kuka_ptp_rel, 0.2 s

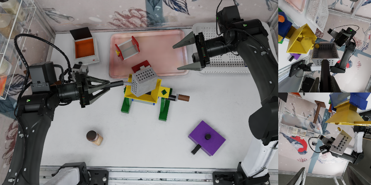R joints 12 114 114 -74 -73 87, 371 -69 316, -11 95 -28, -93 -20 -32, 70. L joints 5 68 63 -43 69 -58, 273 168 314, 31 -91 -27, 33 -16 93, 17. Camera -11 7 905, 40 8 -91, 2 -100 -8

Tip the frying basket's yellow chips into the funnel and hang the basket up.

L: PTP_REL {A1 0.54, A2 -0.73, A3 -2.22, A4 3.50, A5 0.49, A6 -6.07}
L: GRIP(0.0)
